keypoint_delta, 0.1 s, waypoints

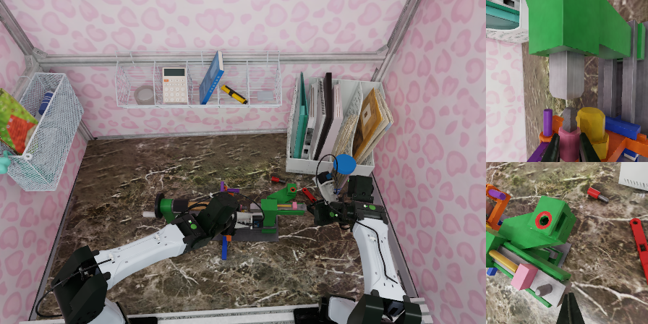R 209 812 390, -51 73 45, 85 35 39, 0. L -16 822 395, 41 66 63, -2 70 -72, 17. Camera 979, 0 82 57, 100 0 0

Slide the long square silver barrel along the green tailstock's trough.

R496500501500500498500500498 L506497499500486515500510489
